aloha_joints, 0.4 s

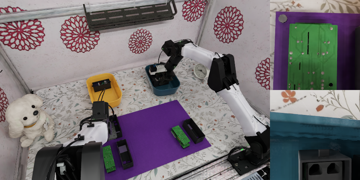R joints 10 152 145 -68 -22 -75, 541 -154 44, 18 39 -90, 98 -8 16, 62. L joints -16 82 40 -20 -6 -13, 304 243 33, 45 -1 -89, -2 -100 0, 48. Camera -80 239 651, 67 -25 -69, -36 -93 0
[-0.271, 1.426, 0.699, -0.355, -0.111, -0.221, 0.53, 0.174, 2.645, 2.524, -1.181, -0.376, -1.313, 0.67]

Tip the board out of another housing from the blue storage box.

[-0.271, 1.426, 0.699, -0.354, -0.111, -0.221, 0.53, 0.173, 2.659, 2.518, -1.169, -0.378, -1.312, 0.66]
